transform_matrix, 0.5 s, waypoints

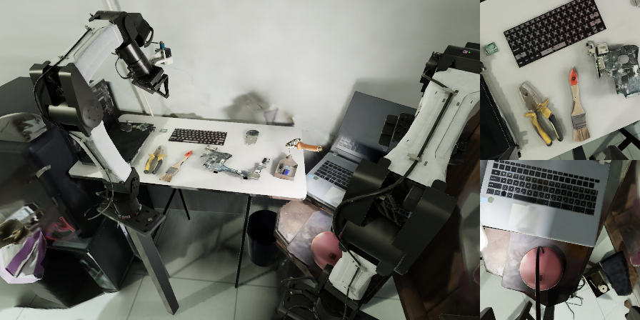R 273 -360 312, 47 -3 -88, -3 -100 1, 95. L 281 370 287, 41 -3 -91, -7 -100 0, 62. Camera -290 -236 663, 67 36 -65, 47 -88 0
right matrix: 0.883 -0.029 0.469 0.273 -0.019 -0.999 -0.027 -0.360 0.469 0.015 -0.883 0.312; gripper: 0.095
left matrix: 0.910 -0.068 0.409 0.281 -0.063 -0.998 -0.026 0.370 0.410 -0.002 -0.912 0.287; gripper: 0.062

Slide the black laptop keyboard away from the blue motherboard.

left matrix: 0.744 -0.640 0.192 0.351 -0.636 -0.767 -0.090 0.441 0.205 -0.055 -0.977 0.167
